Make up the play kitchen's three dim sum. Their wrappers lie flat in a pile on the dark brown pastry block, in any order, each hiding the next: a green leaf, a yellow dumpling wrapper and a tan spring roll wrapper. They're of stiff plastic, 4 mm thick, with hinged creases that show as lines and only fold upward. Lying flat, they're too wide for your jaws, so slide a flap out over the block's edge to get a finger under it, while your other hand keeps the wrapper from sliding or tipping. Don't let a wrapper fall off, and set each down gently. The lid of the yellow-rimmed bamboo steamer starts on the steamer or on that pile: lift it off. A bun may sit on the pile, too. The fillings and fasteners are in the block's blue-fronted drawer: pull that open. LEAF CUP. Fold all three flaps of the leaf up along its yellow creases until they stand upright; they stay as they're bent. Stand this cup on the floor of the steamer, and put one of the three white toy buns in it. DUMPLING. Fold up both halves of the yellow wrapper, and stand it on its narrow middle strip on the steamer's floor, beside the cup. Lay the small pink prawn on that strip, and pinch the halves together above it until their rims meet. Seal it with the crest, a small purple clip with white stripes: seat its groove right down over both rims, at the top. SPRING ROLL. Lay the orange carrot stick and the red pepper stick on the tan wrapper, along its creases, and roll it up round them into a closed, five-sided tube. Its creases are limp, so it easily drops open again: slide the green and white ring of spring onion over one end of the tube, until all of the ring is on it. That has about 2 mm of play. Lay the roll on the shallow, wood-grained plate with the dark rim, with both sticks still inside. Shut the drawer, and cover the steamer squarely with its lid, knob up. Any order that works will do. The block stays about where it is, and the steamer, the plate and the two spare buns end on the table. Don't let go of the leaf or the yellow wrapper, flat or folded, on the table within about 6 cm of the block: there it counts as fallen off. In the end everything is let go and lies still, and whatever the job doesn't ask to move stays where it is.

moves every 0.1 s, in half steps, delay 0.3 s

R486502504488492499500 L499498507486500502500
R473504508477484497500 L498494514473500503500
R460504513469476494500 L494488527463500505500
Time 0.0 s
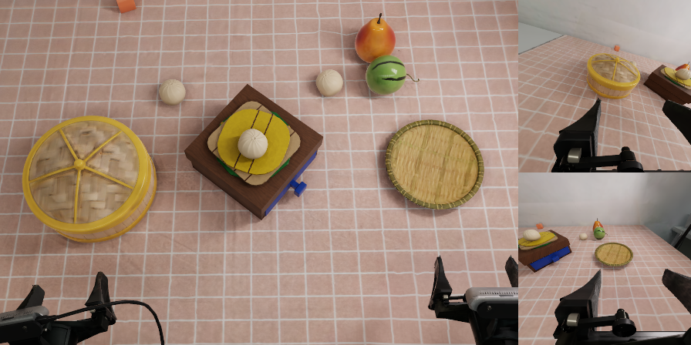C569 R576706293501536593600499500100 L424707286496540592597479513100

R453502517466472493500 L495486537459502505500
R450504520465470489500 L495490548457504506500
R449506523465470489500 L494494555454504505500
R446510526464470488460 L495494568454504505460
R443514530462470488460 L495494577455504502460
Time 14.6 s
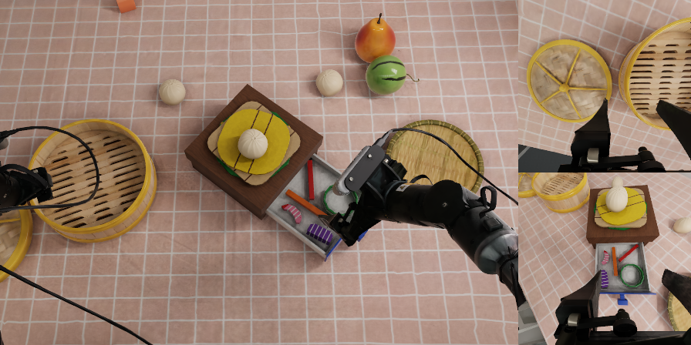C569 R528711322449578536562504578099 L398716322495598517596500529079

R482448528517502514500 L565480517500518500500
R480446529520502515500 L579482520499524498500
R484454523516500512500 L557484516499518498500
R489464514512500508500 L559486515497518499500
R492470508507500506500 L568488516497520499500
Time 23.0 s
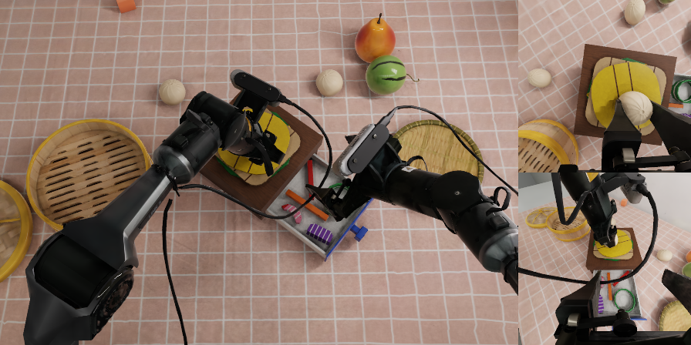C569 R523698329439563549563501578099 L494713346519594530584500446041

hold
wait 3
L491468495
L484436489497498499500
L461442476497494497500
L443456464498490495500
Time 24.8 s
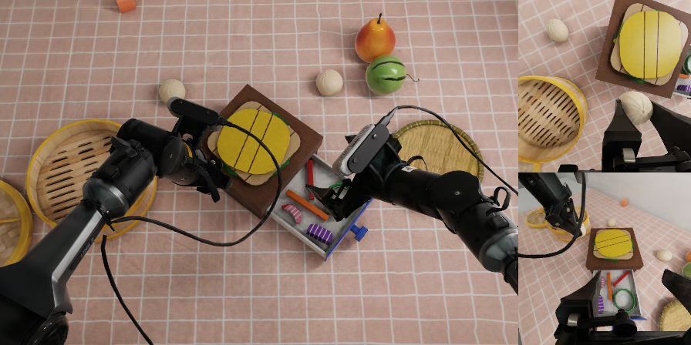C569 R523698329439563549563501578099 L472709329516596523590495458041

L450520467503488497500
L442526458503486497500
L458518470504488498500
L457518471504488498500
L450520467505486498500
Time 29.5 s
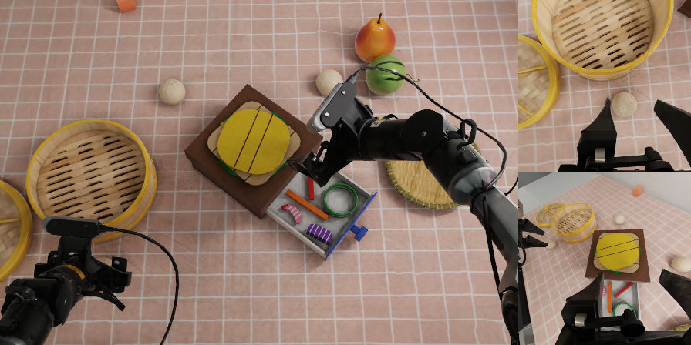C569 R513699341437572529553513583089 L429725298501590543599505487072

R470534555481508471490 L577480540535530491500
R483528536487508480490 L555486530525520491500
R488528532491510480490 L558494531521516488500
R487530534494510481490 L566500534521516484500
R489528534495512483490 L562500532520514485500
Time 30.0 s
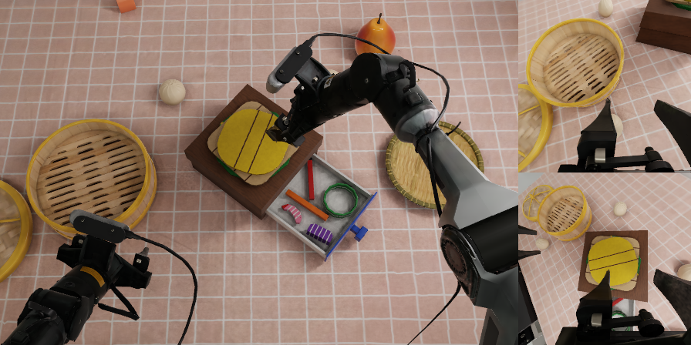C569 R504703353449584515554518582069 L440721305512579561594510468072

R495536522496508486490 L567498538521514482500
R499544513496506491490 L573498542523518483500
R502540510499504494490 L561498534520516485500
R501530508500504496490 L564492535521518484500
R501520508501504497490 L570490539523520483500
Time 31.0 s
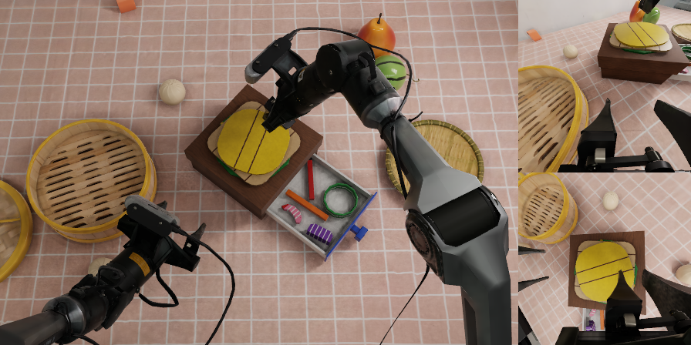C569 R501709358459590515561514578031 L464724318540557572586504449072

R501510502 L535484524512508488500
R503504501 L529486520510506489500
L526488519510504489500
L524488520510502489500
L524488520510502489500
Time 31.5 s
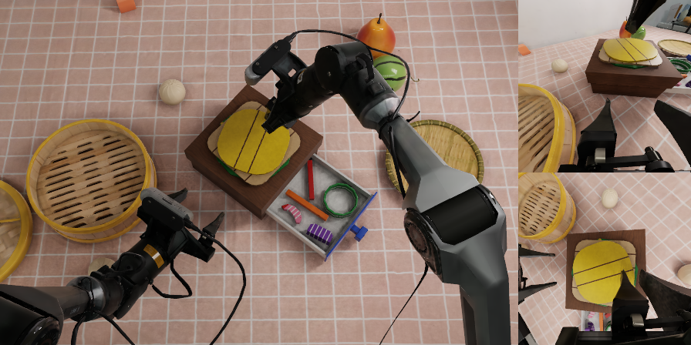C569 R501712359460590515561514578024 L472724323549547573583502444072

L523488518510504489500
L522488519510502489500
L518486516508502492500
L512486512507502495500
L509486509505500496500
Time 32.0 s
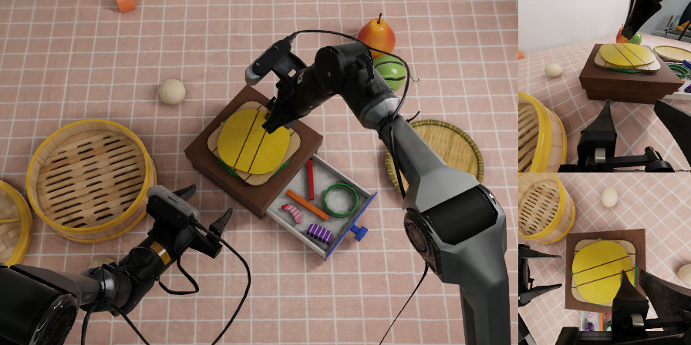C569 R502712359460590515561514578024 L475725325553542574581500442072

L508488508
L508488508
L508488508
L505490507
L502494504
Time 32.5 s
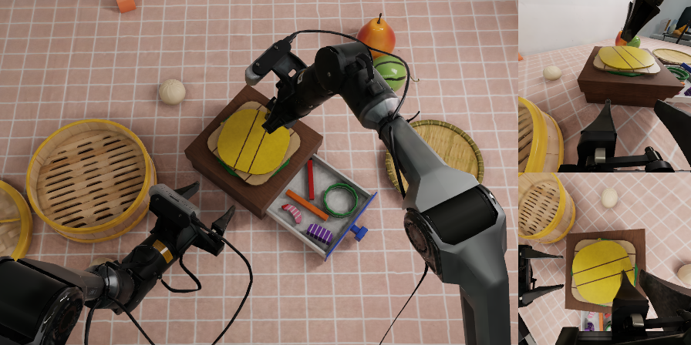C569 R502712359460590515561514578024 L477725326554539575581500442072

L501496502
hold
hold
hold
R500514500499500498500
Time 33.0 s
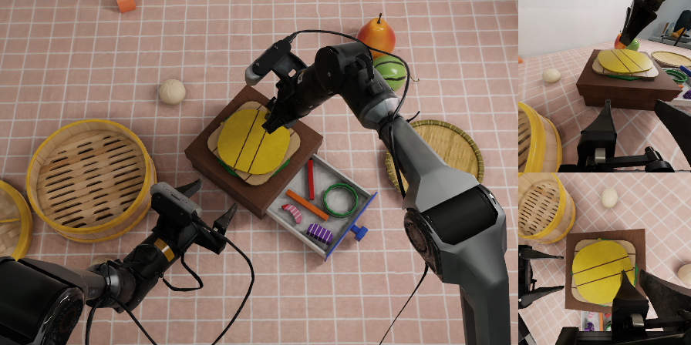C569 R502712359460590515561514578024 L478724327555537575581499441072

R503528501498500496500
R503534503498500495500
R503536503496500495500
R503526501
R500514500
R494508485
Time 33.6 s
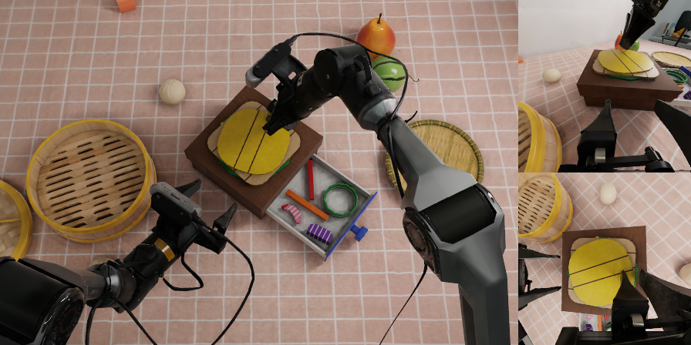C569 R502715359462591514562514577024 L478724327554537575581499442072

R485504472
R481506458
R477506449
R476506447
R476506447
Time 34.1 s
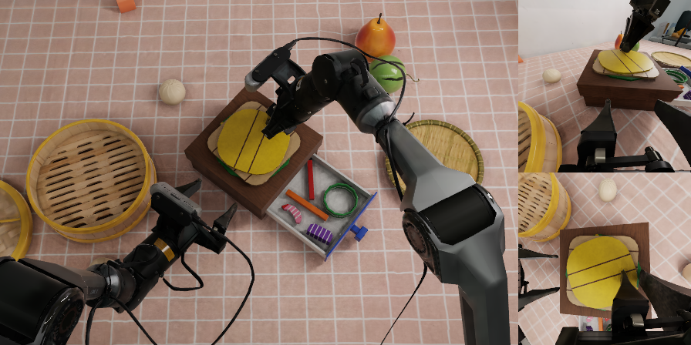C569 R501716358462591515563514577024 L478724327554537575581499442072

R479508448
R481508452
R487506466
R494506481
R505492496
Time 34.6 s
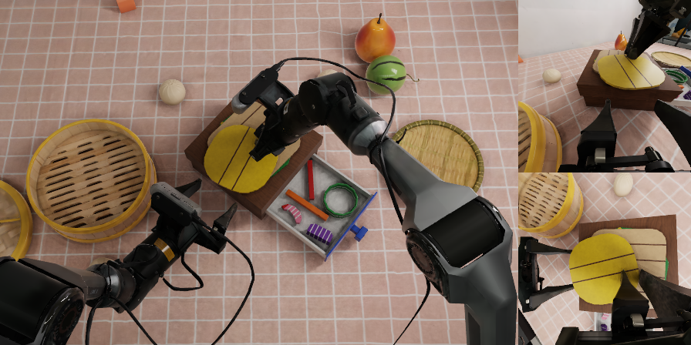C569 R497716348462591515562514577024 L478724327554537575581499442072

R513476505
R495468493502500495500
R471462484508500494500
R454472479512500492500
R446480476512498492500
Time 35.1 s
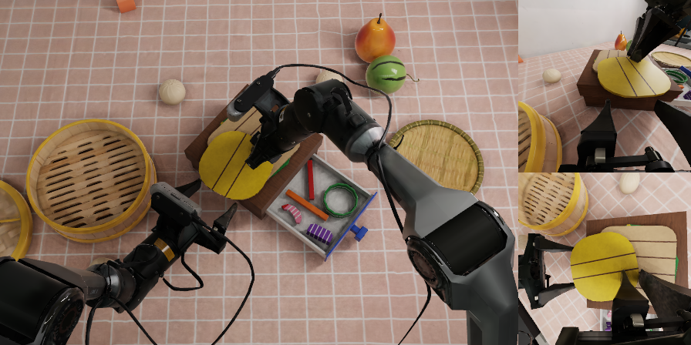C569 R496715345463592514562514577024 L478724327554537575581499442072

R452486482512500492500
R470490491509502496500
R482504499507502497495
R487514501505502498495
R489518500504500498490
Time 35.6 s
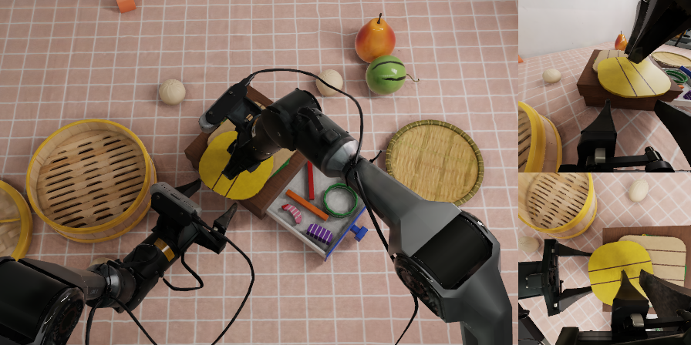C569 R488712341467593519562506578024 L478724327554537575581499442072

R490522498501500497490
R492518497501500497492
R496518500501500497495
R498520501499500498495
R499522503
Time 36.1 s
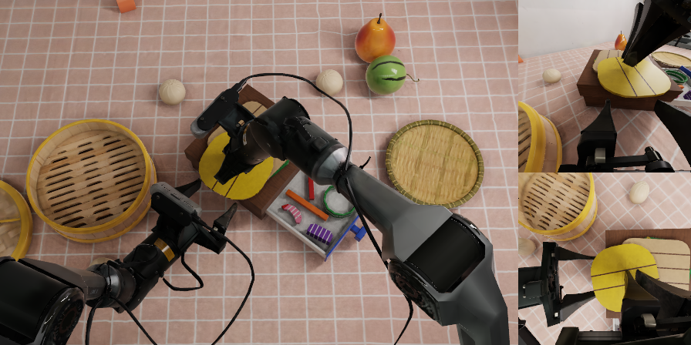C569 R485713340469593522563502578009 L478724327554537575581499442072

R499520503
R500514500
R500510500
R500510500
R501510497
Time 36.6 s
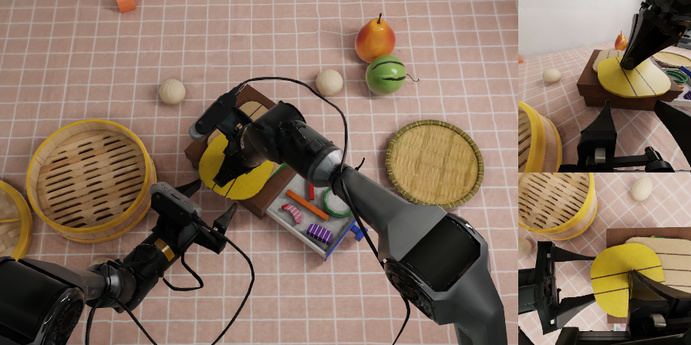C569 R484716340470593523563501578000 L478724327554537575581499442072

R501510497
R501510497
R501510497
R501510497
R502508499
R502508499
R501508497
R501508497
R501508497
R502506499
R502506499
R502506499
R501506497
R501506497
R501504497
R502504499
R502504499
R502504499
R501504497
hold
R502504499
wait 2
L505498502500494500500
L510496502500486500500
L512494503501482502500
L511492506501480502500
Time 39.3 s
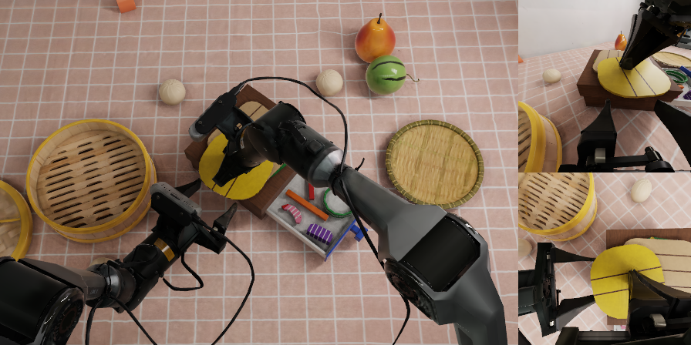C569 R484716340470592523563501578000 L478723327554537575581499442072

L507496506501486502500
L502498504501492502500
L498488501
L500476500
L500468500
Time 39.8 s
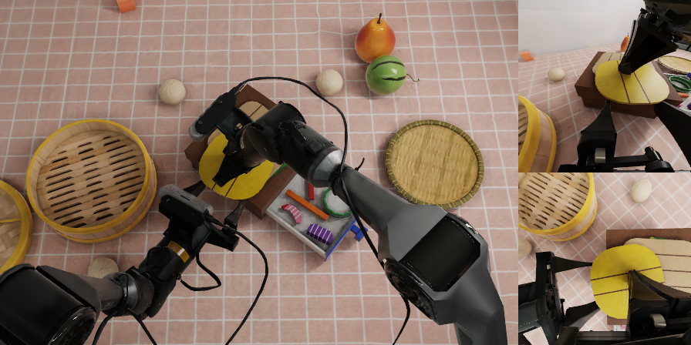C569 R484716340470592523563501578000 L480722327546537581587499451072

L501464502
L503462507
L508462512505500498500
L509460516509500496500
L511458519511500495500
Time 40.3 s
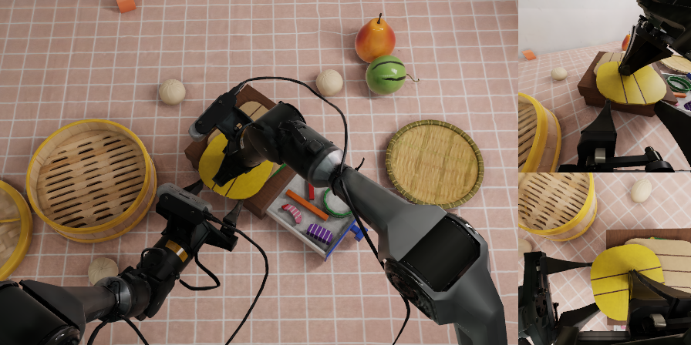C569 R484716340470592523563501578000 L480720326545541580587499451072

L510460517511500495500
L510460517513502494500
R503502503 L512464521513502494500
R508502508 L513466525513500494500
R509500511 L516466530514500496500
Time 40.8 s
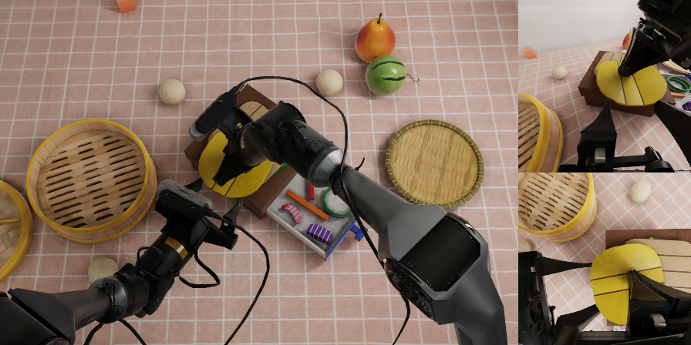C569 R484716341469592524563501578000 L479719326544543579588499452072

R508498514 L516470530512500497500
R506500508 L513474525512502497500
L508480518510502498500
L506484515508502499500
L504484514507500497500
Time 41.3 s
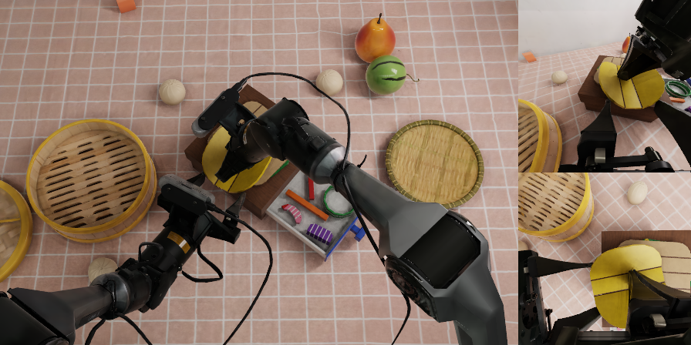C569 R485716343469592525563500578000 L481717329544541580588499452072

L506484513507500497500
L506484513508500499500
L504484514508500499500
L502486510505500498500
R498500496 L501490506
L503496501
hold
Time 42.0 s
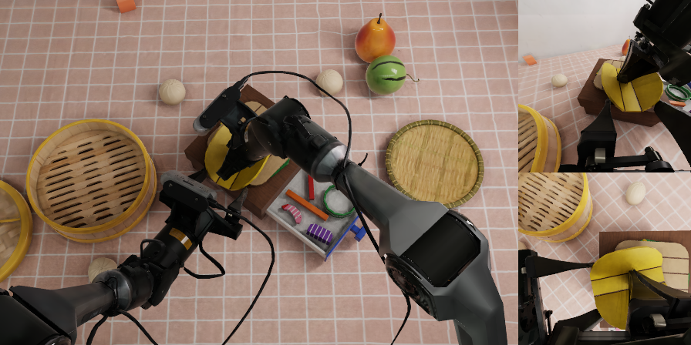C569 R486716343469592525563500578000 L482715330545539580588499452072

hold
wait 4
L505502498500502500495
L510502498500502500495
L510502498500502500492
L507504497499502503494
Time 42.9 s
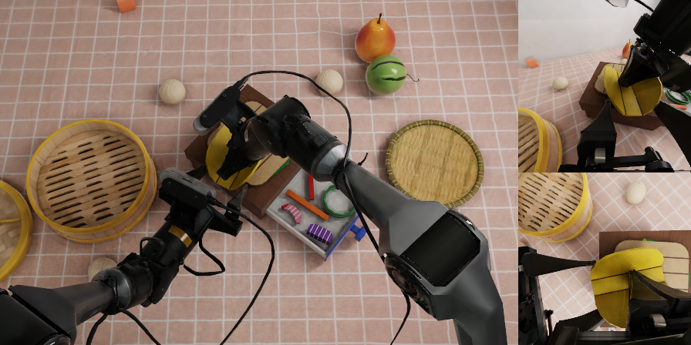C569 R486716343470592524563500578000 L482714331545538581588499452071

L507506497
L505506496
R498484501 L505506496498500501523
R496470502 L505506496498500501523
R501444497 L488500477496500502512
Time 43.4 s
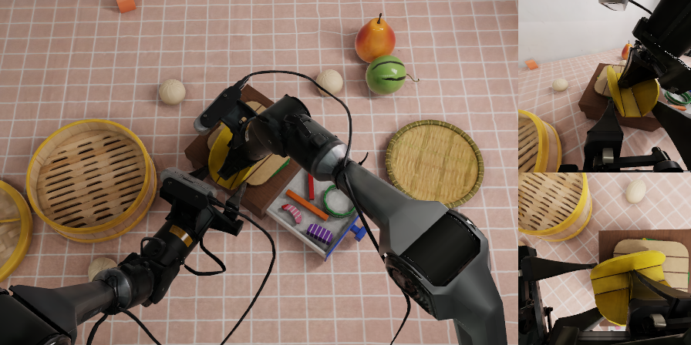C569 R486716343470592524563500578000 L482714331545537581588500452063

R505416496503502503500 L469496459
R502416499505502507500 L469498459
R510398498510502509500 L470500457495498502500
R519378494516502511500 L468500453495498502500
R517380495516502512500 L471502458493498503500
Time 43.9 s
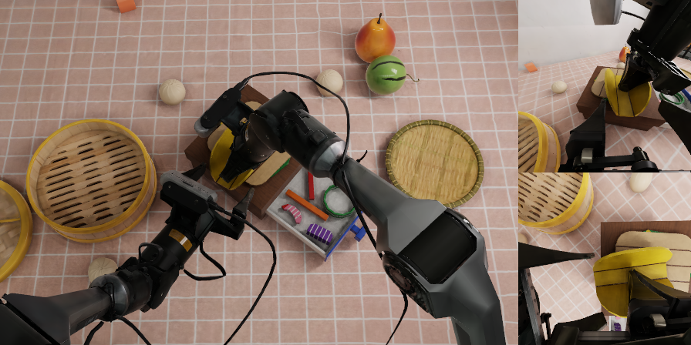C569 R488715340475595517562502578000 L483711328547535581587500450086

R532402484517504510525 L477508473493498503500
R548426474517504508525 L485512485493498503500
R559440470518504505515 L486516489495498504500
R551462477518504507500 L487516490495498504500
R542482486517506510500 L487514490495498502500
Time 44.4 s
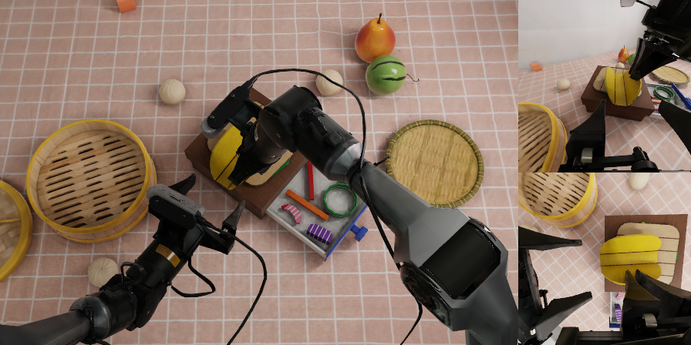C569 R493707334477596515562503579016 L479708323547535581587499450086

R535500489517506510500 L489514490495498502500
R521486502518506512500 L490510493
R513488505519508513500 L494508496
R510492507521510517500 L497504497
R510496507519510518500
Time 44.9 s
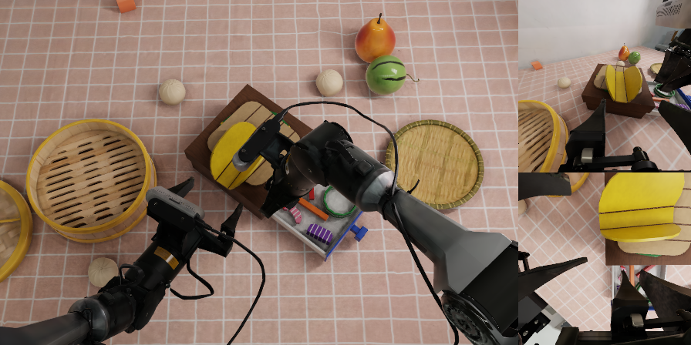C569 R505714324481597513563502578024 L479709322546536581587500451086

R504490509519510518500
R497476517519508518500
R494468520520508520500
R492464521519508518500
R490464522519508518500
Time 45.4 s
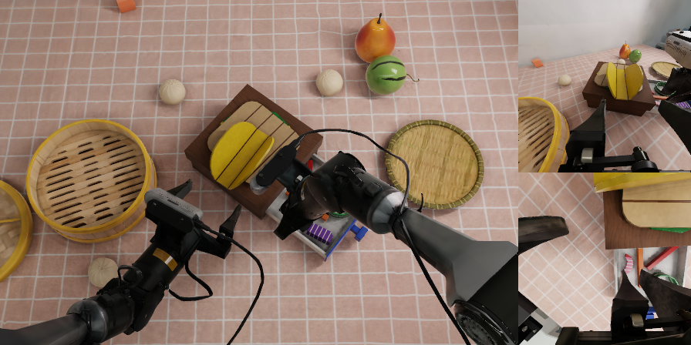C569 R511724318482597513566502575024 L478710321545537581587500451086

R488462523519506518500
R489460525518506516500
R487458525518506516500
R487458525518506516500
R487458525518506516500
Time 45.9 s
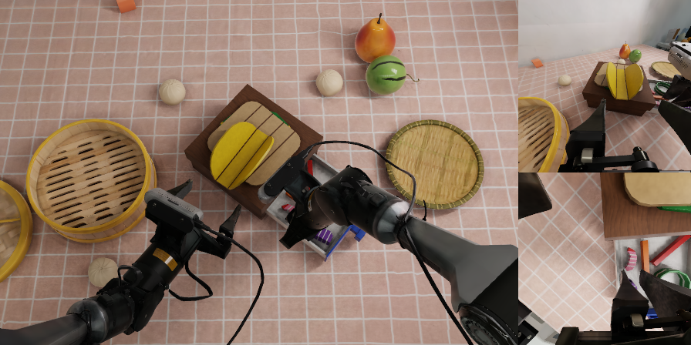C569 R513728316481597514567502574024 L478710321545537581587500451086

R486454528518506516500
R483450530518506516500
R482448532518506516500
R480446533518504516500
R480446533518504516500
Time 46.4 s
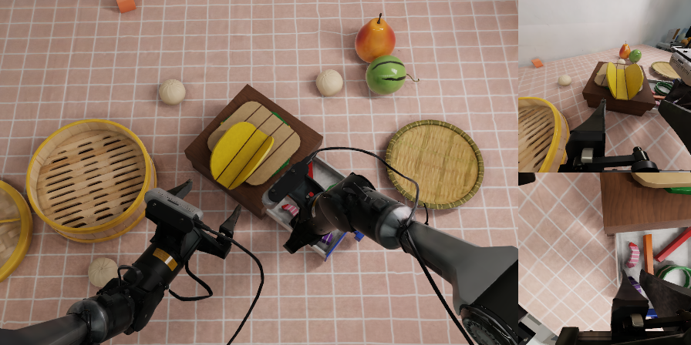C569 R515730315481597515568502573024 L478710321545537581587500451086

R479446531518504516500
R484456527515504513500
R487470519510502509500
R492484512506502504500
R496492506
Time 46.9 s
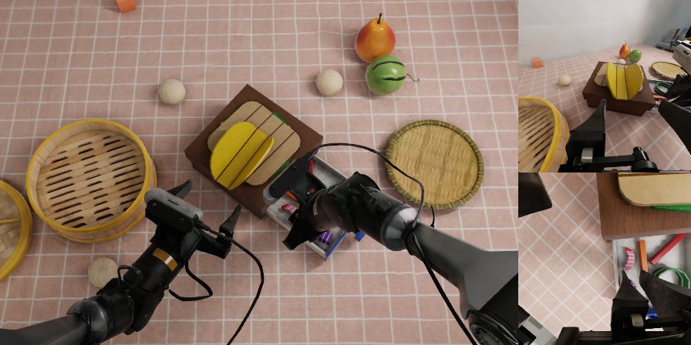C569 R513727317477595519569502573024 L478710321545537581587500451086

hold
hold
hold
hold
R495516502
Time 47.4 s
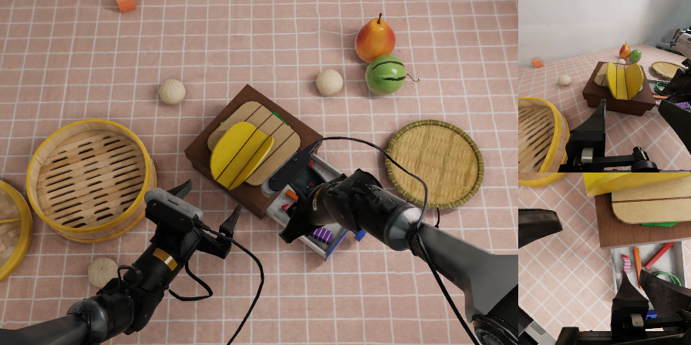C569 R512724319475594523570502571024 L478710321545537581587500451086

R492530506
R490538507
R493542505
R495540502
R497530499
R498528496
R498528496
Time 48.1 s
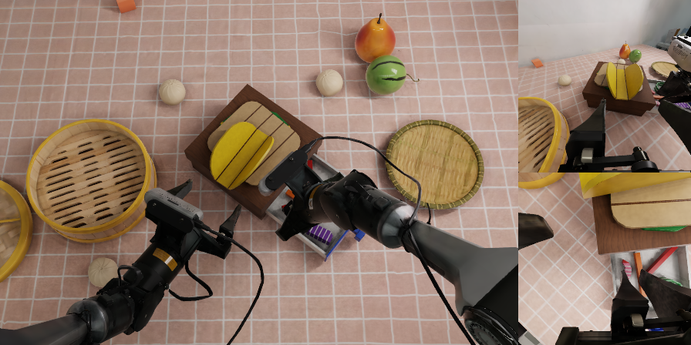C569 R511727321474593525570501571024 L478710321545537581587500451086

R497530497
R497532497
R497530497
R498524496
R500518496
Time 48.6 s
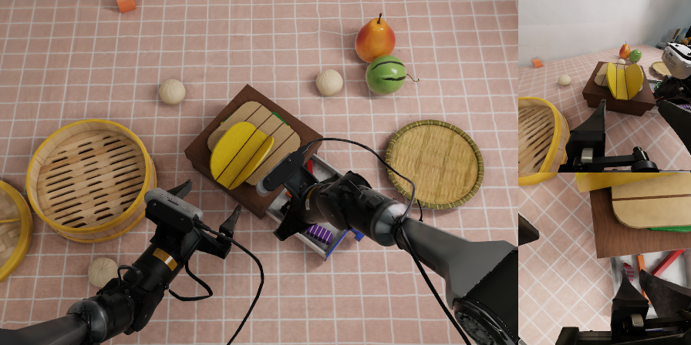C569 R510730322474593525570501571024 L478710321545537581587500451086

R502514495497500497495
R502514495497500497495
R500512496497500499492
R501508497499500498492
R501504497500500500493
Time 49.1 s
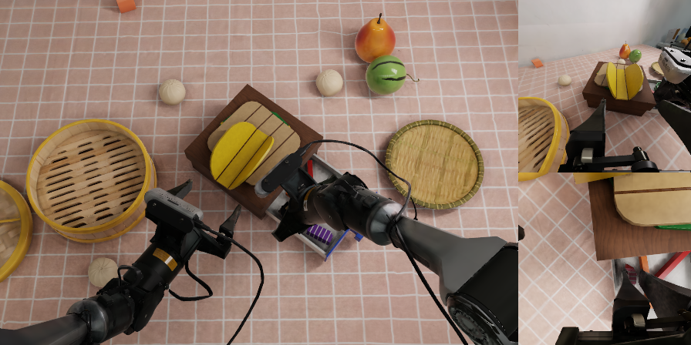C569 R509732322474594524570501571021 L478710321545537581587500451086

R501502497500500500494
R502502499500500500495
R504502498499500498495
R504502498499500498506
hold
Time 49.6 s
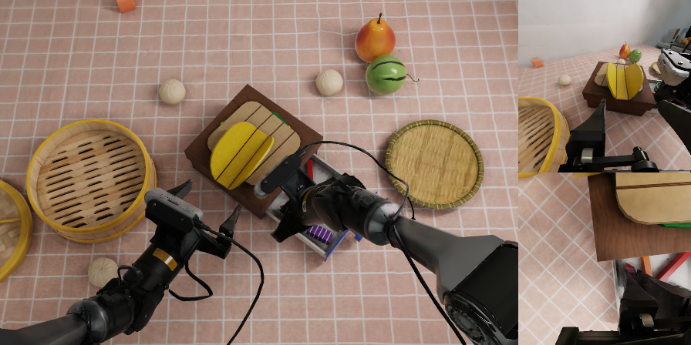C569 R509733322475594524570501571013 L478710321545537581587500451086

hold
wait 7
R507470490
R513440485500502500500
R511414486496516502500
R505400496497530503500
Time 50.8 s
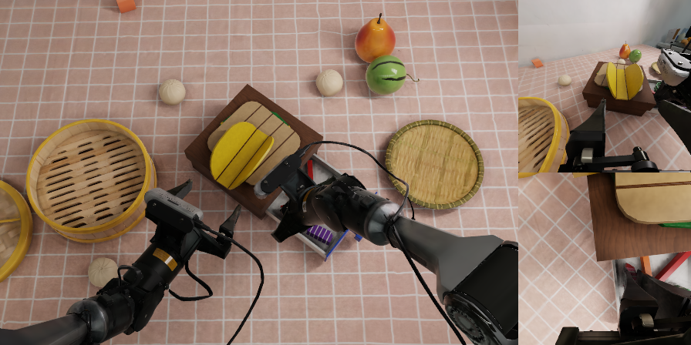C569 R509733322475594524571501571013 L478710321545537581587500451086

R496408506497542503500
R492420512497546503500
R490436517497548503500
R488446518495548504500
R485452520496548506500
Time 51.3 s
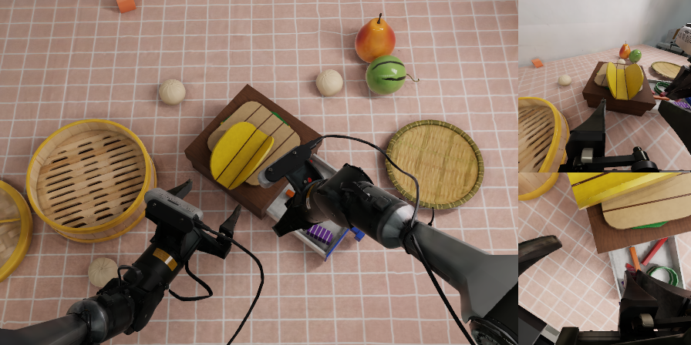C569 R512720319481596523581502559013 L478710321545537581587500451086

R480458520497548508500
R478460520498548510500
R476458519499546512500
R476454519499546513500
R476450519499546513500
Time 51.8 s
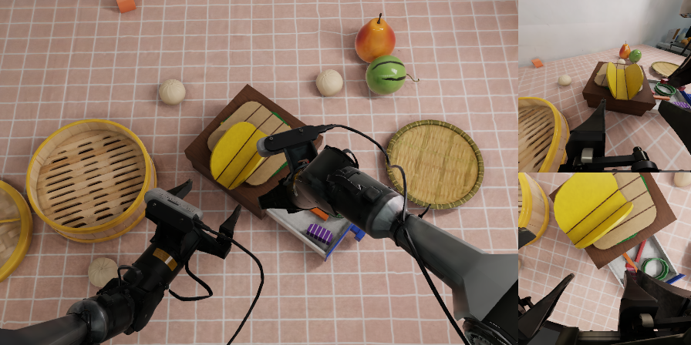C569 R510711322488596525596505528013 L478710321545537581587500451086

R472450521502546514500
R473450523503546516500
R468456527504546518500
R467460530504546518500
R461472535505546517500
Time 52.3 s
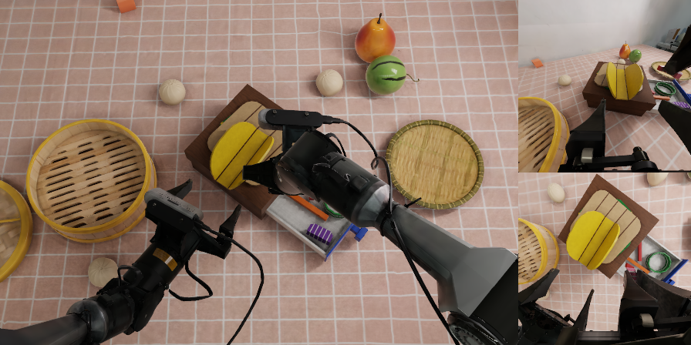C569 R505704326490596527599512496013 L478710321545537581587500451086

R458480538508544518500
R456490539507540516500
R459496536506534515500
R464498531508526512500
R472498526507520510500
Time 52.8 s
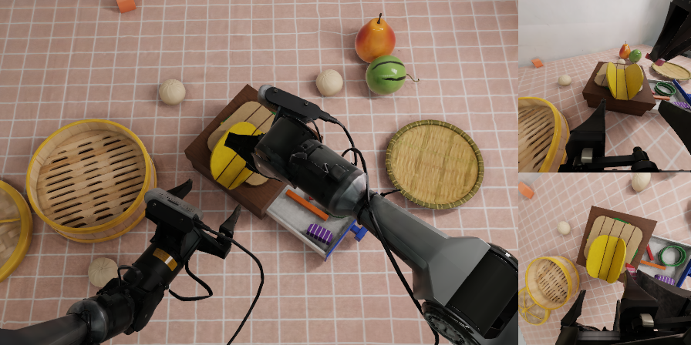C569 R498699332490594533591522465013 L478710321545537581587500451086

R477496521506516508500
R478494520506512508500
R479492518506510508500
R481492517506508508500
R480492515506508508500
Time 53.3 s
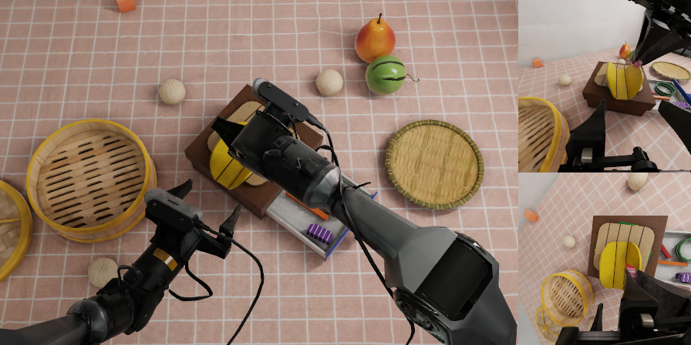C569 R493702337491592538582528451013 L478710321545537581587500451086

R479492516506508508500
R482490514506504508500
R487488510505502507500
R489486509504500505500
R491484509504498505500
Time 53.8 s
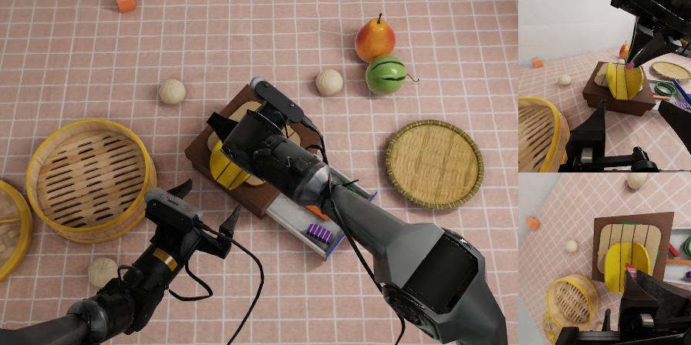C569 R491703339492592539578530446013 L478710321545537581587500451086

R492484506504498505500
R493486505504498505500
R493486505
R493488505
R496490502
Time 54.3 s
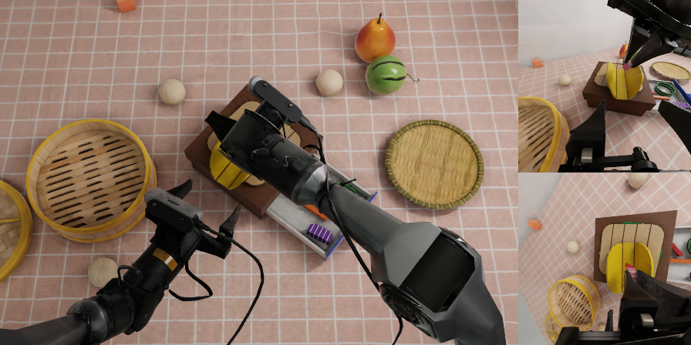C569 R490703340491591539578531445013 L478710321545537581587500451086

R498492501
R500494500
R500496500
hold
hold
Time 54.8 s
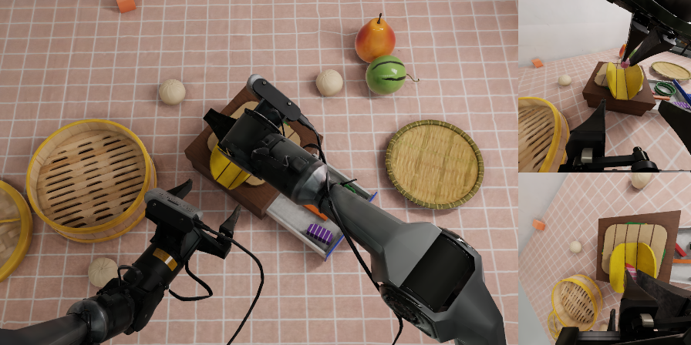C569 R489703341490591541577533446013 L478710321545537581587500451086

hold
R500516500499502498500
R498532501498502496500
R500536500
R499544498495502493500
R501548497495502493500
R501546497495502493500
R501542497495502493500
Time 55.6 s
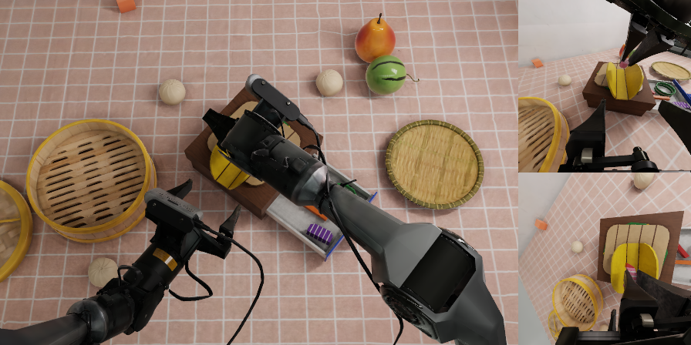C569 R488703341489590542578534447013 L478710321545537581587500451086

R502536499496504495500
R501536497496504495500
R502538499496504495500
R501540497495502493500
R503536497496502495500
